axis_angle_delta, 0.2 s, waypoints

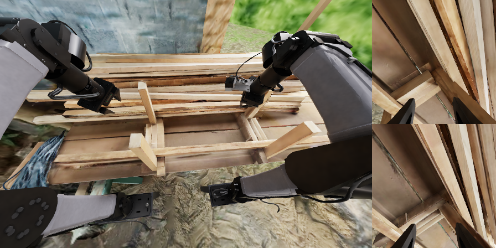R 350 -300 219, 28 -7 -96, 85 -44 28, 55. L 345 239 227, 29 -6 -96, 86 -43 29, 52. Camera 53 8 551, 50 -10 -86, -10 -99 5

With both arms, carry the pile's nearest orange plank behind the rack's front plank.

right position: 2.7 -0.5 -2.1; rotation: -0.26 0.19 0.95 14.7; gripper: 5.4
left position: 2.6 -1.3 -2.2; rotation: -0.27 0.21 0.94 13.8; gripper: 5.1
